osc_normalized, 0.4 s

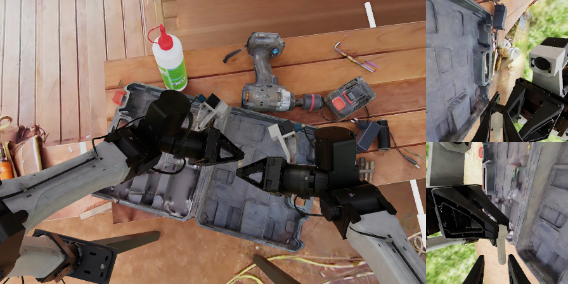R 261 -47 155, -3 89 -46, 4 -46 -89, 28. L 297 -23 148, 6 -92 -38, 3 -38 93, 15. Camera 157 -1 769, 25 5 -97, 22 -98 0

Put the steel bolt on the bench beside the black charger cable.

[-0.004, 0.046, -0.025, -0.002, 0.019, 0.033, 0.41, 0.000, 0.000, 0.000, 0.000, 0.000, 0.000, 1.00]
